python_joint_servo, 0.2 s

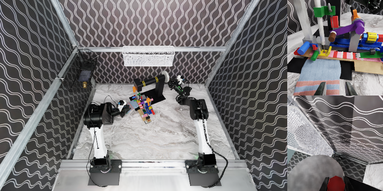R joints 4 155 107 76 -41 100, 635 -147 183, 62 70 35, 34 16 -93, 19. L joints 4 124 44 56 58 21, 427 192 53, 54 -81 -22, -83 -55 -1, 28. Camera -125 62 900, 63 0 -78, 0 -100 0
right.servo_j([0.074, 2.713, 1.862, 1.328, -0.715, 1.742])
right.gripper.move(0.019)
left.servo_j([0.071, 2.156, 0.768, 0.978, 1.021, 0.361])
left.gripper.move(0.028)

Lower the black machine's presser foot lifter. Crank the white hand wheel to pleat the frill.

right.gripper.move(0.006)
